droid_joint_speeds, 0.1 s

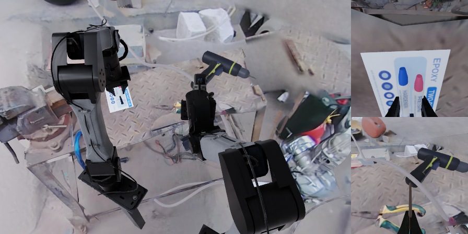R joints 46 98 44 28 16 7, 350 100 107, 79 44 -43, 49 -87 1, 3. L joints 33 111 76 -59 0 -16, 280 382 27, -5 -4 -100, 75 -66 -1, 29. Camera -104 -88 771, 45 27 -85, 51 -86 0

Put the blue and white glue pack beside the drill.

[0.00, 0.00, 0.00, 0.00, 0.00, 0.00, 1.00, -0.24, 0.08, 0.18, -0.09, 0.00, 0.06, 1.00]
